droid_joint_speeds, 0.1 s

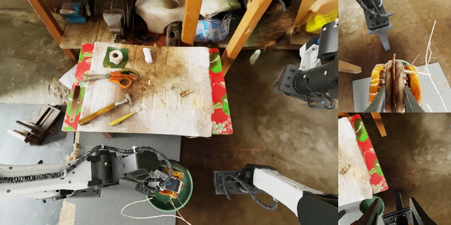R joints -7 72 88 -84 5 11, 246 -353 596, 37 -13 -92, -33 -94 0, 45. L joints -80 75 31 -2 19 22, 7 -24 397, -20 -69 -69, -95 31 -4, 27. Camera 0 3 1039, 36 -6 -93, -2 -100 6

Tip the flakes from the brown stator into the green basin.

[0.00, 0.00, 0.00, 0.00, 0.00, 0.00, 0.52, 0.25, -0.11, 0.54, -0.84, 0.11, 0.18, 1.00]
